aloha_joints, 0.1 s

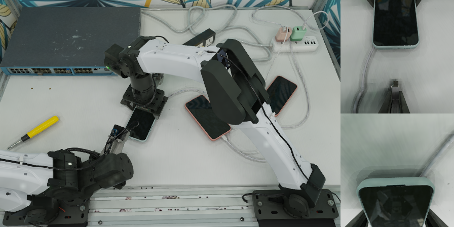R joints 53 140 117 -67 0 76, 283 70 14, -2 0 -100, -39 -92 1, 75. L joints -78 63 11 -12 -32 -46, 126 135 15, 58 -25 -78, -40 -92 0, 9. Camera -141 2 714, 51 -1 -86, -2 -100 -1
[-1.361, 1.092, 0.193, -0.215, -0.552, -0.811, 0.10, 0.928, 2.443, 2.036, -1.167, 0.003, 1.319, 0.80]

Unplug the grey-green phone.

[-1.366, 1.090, 0.194, -0.232, -0.565, -0.819, 0.00, 0.936, 2.444, 2.053, -1.181, 0.017, 1.323, 0.68]
